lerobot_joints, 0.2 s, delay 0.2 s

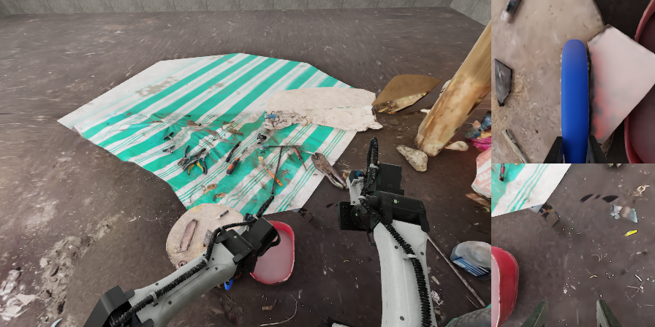R joints -21 70 74 -68 -6 -11, 264 -282 234, 46 -6 -89, -14 -99 -1, 40. L joints -48 83 58 -52 -25 -25, 242 37 113, 44 14 -89, -28 -92 -28, 20. Camera -41 4 813, 68 -3 -73, -7 -100 -3
{"right_j1.pos": -20.9, "right_j2.pos": 69.5, "right_j3.pos": 74.5, "right_j4.pos": -68.2, "right_j5.pos": -6.1, "right_j6.pos": -11.4, "right_grip.pos": 43, "left_j1.pos": -48.2, "left_j2.pos": 83.2, "left_j3.pos": 57.6, "left_j4.pos": -52.3, "left_j5.pos": -25.0, "left_j6.pos": -25.3, "left_grip.pos": 21}

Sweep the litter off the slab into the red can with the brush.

{"right_j1.pos": -20.9, "right_j2.pos": 69.5, "right_j3.pos": 74.5, "right_j4.pos": -68.2, "right_j5.pos": -6.1, "right_j6.pos": -11.4, "right_grip.pos": 42, "left_j1.pos": -56.7, "left_j2.pos": 79.0, "left_j3.pos": 69.5, "left_j4.pos": -61.1, "left_j5.pos": -12.0, "left_j6.pos": -26.6, "left_grip.pos": 0}
